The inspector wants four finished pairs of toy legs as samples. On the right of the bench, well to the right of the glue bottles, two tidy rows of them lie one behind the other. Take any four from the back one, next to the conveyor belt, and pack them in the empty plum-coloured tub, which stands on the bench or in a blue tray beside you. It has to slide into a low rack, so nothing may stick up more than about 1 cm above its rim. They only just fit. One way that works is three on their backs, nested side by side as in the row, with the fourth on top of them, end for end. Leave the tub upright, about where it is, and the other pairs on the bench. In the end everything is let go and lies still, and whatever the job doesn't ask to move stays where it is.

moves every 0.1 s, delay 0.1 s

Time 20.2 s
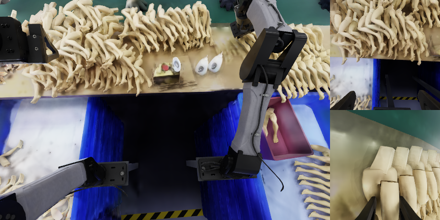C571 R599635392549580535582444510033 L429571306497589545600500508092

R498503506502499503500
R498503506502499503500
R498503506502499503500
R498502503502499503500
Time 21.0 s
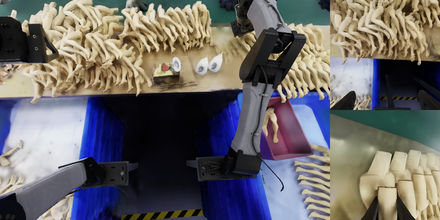C571 R600635394548579537583445509020 L429571306497589545600500508092

R496503498499499501490
R497503498499499501490
R497503498499500501490
R496492496
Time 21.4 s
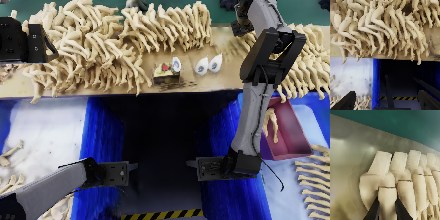C571 R600635394548579538583445509020 L429571306497589545600500508092

R495481494
R493474489
R492466484499500502490
R489454471496498503490
R487442460494497504490
R490433444492495507490
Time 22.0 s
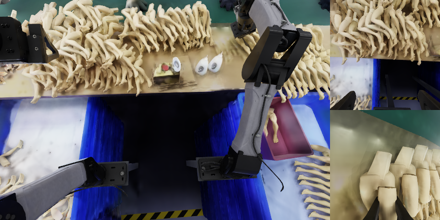C571 R597634389544583534585449514020 L429571306497589545600500508092

R495429433491494508490
R504437421490493510490
R513448415489493512490
R521464410489494514490
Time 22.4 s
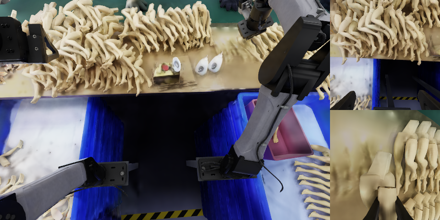C571 R595619366529592526590464525020 L429571306497589545600500508092

R521474411490495515490
R519482412492496515490
R517485414495496515490
R518488416498498514490
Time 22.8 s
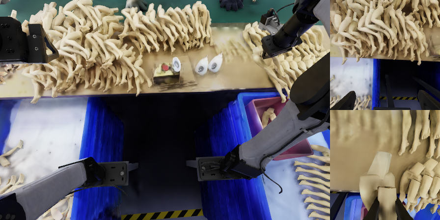C571 R604618338512598515595484527020 L429571306497589545600500508092

R520491417500500513490
R521497419501503510490
R521502419501505508490
R517508427500506506490
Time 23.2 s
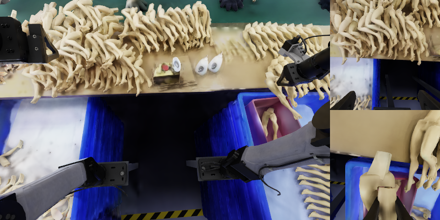C571 R611620313500599513598497520020 L429571306497589545600500508092

R516510436500507504490
R510506457500504502490
R506501472500503500490
R504492489
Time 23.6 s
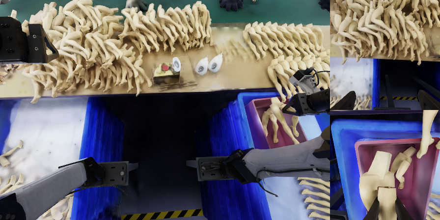C571 R616628291492599510599507507020 L429571306497589545600500508092

R502488497502499497490
R501486499502498497490
R501486499502498497490
R500486499502498497490
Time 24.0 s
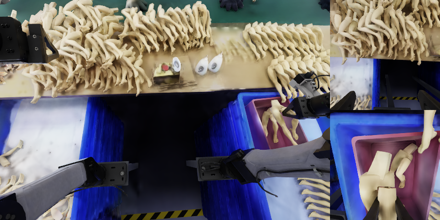C571 R616629290491599510599508507020 L429571306497589545600500508092

R501486499501499497490
R500488498
R500492498
R499495498
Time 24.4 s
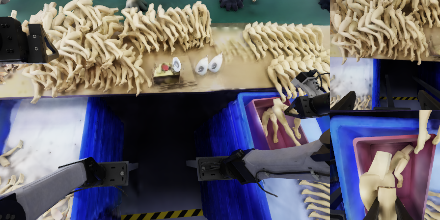C571 R616626291494599512600505508020 L429571306497589545600500508092

R499497498
R500497498
R501497499
R502498499
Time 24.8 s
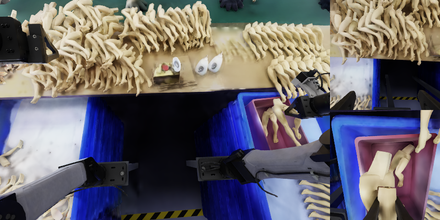C571 R616626290493599512599506508020 L429571306497589545600500508092

hold
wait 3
R505503502501499497490
R508506504503498494490
R509515505505498492490
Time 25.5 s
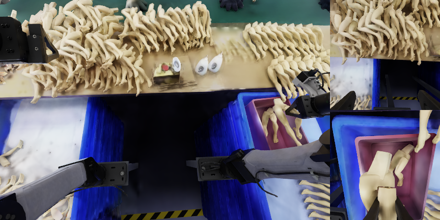C571 R616625290494599511599505509020 L429571306497589545600500508092

R509525505506497490490
R505534503505498492490
R506538503504499494490
R508538505504500494490
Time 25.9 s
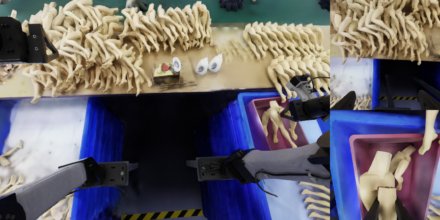C571 R615632290497599514599501511020 L429571306497589545600500508092

R509539505503500495490
R507543504502500496490
R505546502
R503545500
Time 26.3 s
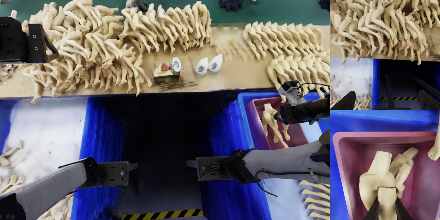C571 R616643290500599515599498512020 L429571306497589545600500508092

R502542499501500499490
R501537499501500499490
R500533498500501500490
R497526498500500501490
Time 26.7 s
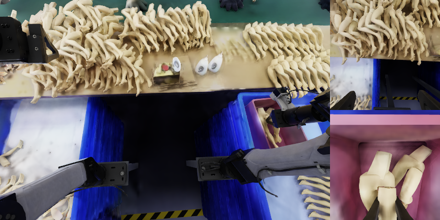C571 R615651289499599515599499512020 L429571306497589545600500508092

R496521497
R496516497
R496515497
R496514498
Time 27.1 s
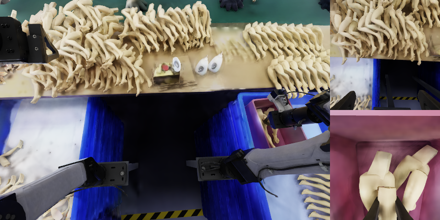C571 R615654289500599515599499512020 L429571306497589545600500508092

R496514498
R495514497
R495514497
R495511497
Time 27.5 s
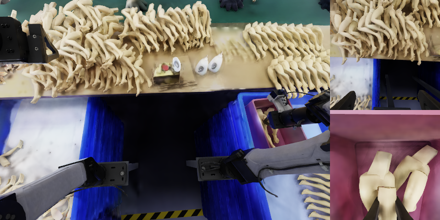C571 R614655288499599514599499512020 L429571306497589545600500508092

R497508499
R500504501
R501502501
R501502501
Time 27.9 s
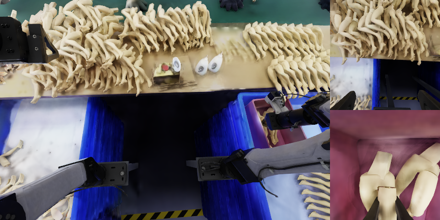C571 R614656288498599514599500512020 L429571306497589545600500508092

R501502501
R501502501
R500502501
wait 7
R500501501500501500515
R500501501500501501515
R500500500500501501511
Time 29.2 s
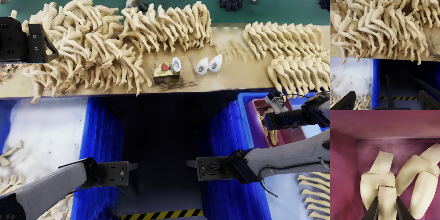C571 R614657288499599514599500512028 L429571306496589545600500508092

R499496500
R499495500
R499496501
R496493498499500502500
R493491496498500503500
R490480493497500505500
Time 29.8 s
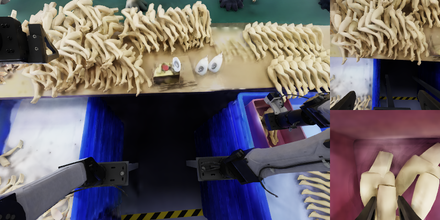C571 R614658288498599514599500512033 L429571306496589545600500508092

R489468492496500506500
R491449493496500505500
R492436493496500505500
R492426500497499503500
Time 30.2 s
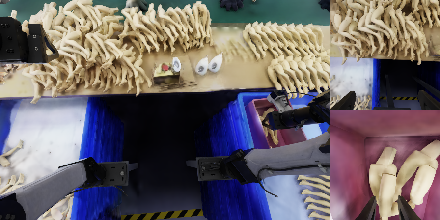C571 R613647287495599512599503512033 L429571306496589545600500508092

R490422506496499502500
R490431528496496498500
R489442547495492496500
R488461565495491492500
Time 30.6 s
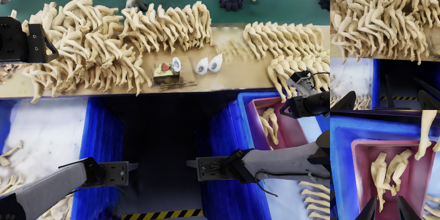C571 R615623298501599515598497517033 L429571306496589545600500508092

R491478573495493491500
R492494577495496489500
R495498580497498486500
R497498582501501483500
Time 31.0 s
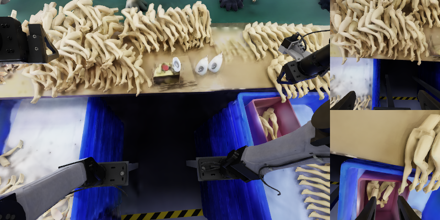C571 R611619326508599515595488530033 L429571306496589545600500508092

R499497585504503481500
R500497588509506479500
R501497592513508478500
R500497594518510478500
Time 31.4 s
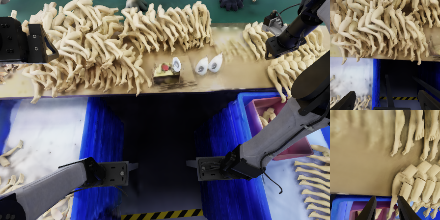C571 R608620350520596519592475531033 L429571306496589545600500508092

R500495597522511479500
R498495589523511481500
R496494582524511483500
R497495558518508488500
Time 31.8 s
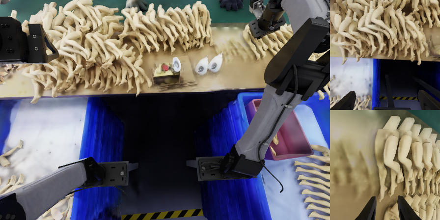C571 R604622380538586534587454520033 L429571306496589545600500508092

R498495540513506491500
R502493523509504494500
R505491516507504494500
R504492513506503495500
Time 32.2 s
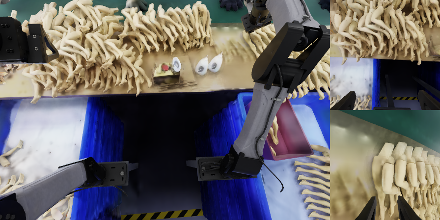C571 R602623387541583538585450515033 L429571306496589545600500508092

R504492512506503495500
R503494511506503495500
R503495511505503495500
R502496510504503496500
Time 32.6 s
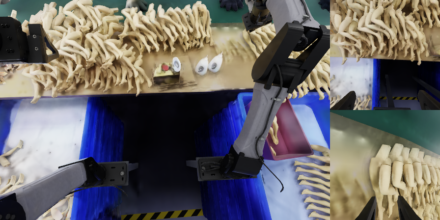C571 R603622388543581540585448513033 L429571306496589545600500508092

R500499507503502498500
R499499504
R500498501
hold
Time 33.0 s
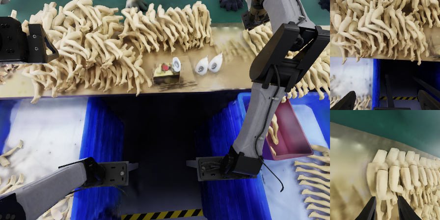C571 R603622391546578542583446510033 L429571306496589545600500508092

hold
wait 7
R500502500
R501504501501501501500
R503512503502503502500
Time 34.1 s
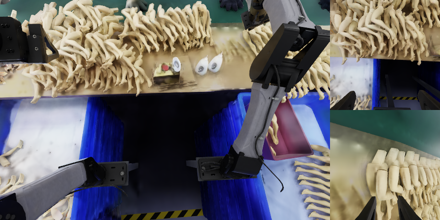C571 R603622391546578541583446509033 L429571306496589545600500508092

R504521505502505503500
R507528508502505503500
R510536509501505503500
R512536509500503502500
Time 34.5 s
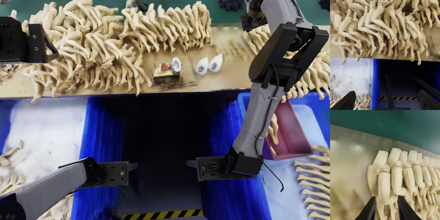C571 R603626392546579541585447506033 L429571306496589545600500508092

R512529510
R510517509
R509518506499501502500
R507516502
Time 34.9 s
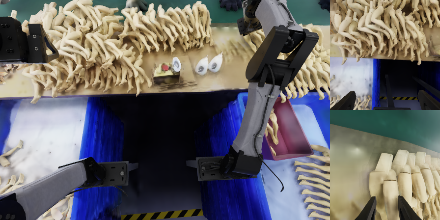C571 R605632394547578541585447504033 L429571306496589545600500508092

R505514500498500502500
R503512495497500503500
R503511495497500503500
R502511495497500503500
R503511495497500503500
R502511495497500502500
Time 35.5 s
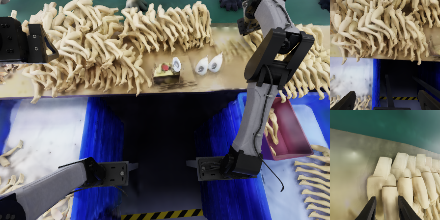C571 R606633396547577542585447503033 L429571306496589545600500508092

R501510496497500502500
R500509497497500501476
R499507498497500501476
R498504499498499500486
